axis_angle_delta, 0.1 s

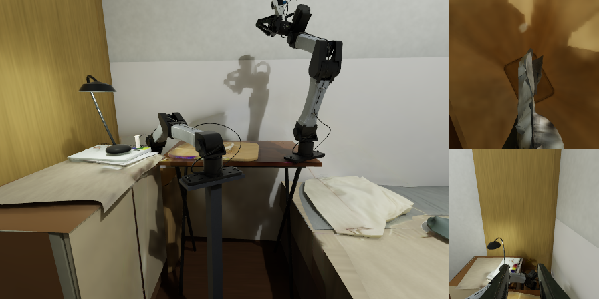R 255 -150 593, 49 86 17, 87 -49 0, 34. L 627 336 -168, 44 25 -86, 48 -88 -1, 11. Camera -584 529 262, 84 -49 -24, -51 -86 0

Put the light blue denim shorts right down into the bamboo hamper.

right position: 0.0 0.0 0.0; rotation: -0.40 -0.90 0.16 0.1; gripper: 3.5
left position: -1.6 -0.3 -2.1; rotation: -0.39 0.92 0.01 4.1; gripper: 0.6
